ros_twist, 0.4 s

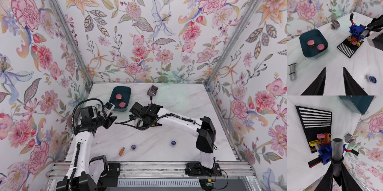R 305 28 183, 67 -9 -74, 74 18 64, 16. L 271 258 189, 65 -51 -56, -62 -78 -2, 41. Camera -124 71 882, 63 -1 -77, 0 -100 1

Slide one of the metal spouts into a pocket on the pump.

right_twist: {linear: {x: -0.013, y: 0.010, z: -0.036}, angular: {x: -0.03, y: -0.04, z: 0.04}}
right_gripper: {position: 0.000}
left_twist: {linear: {x: 0.000, y: 0.000, z: 0.000}, angular: {x: 0.00, y: 0.00, z: 0.00}}
left_gripper: {position: 0.042}
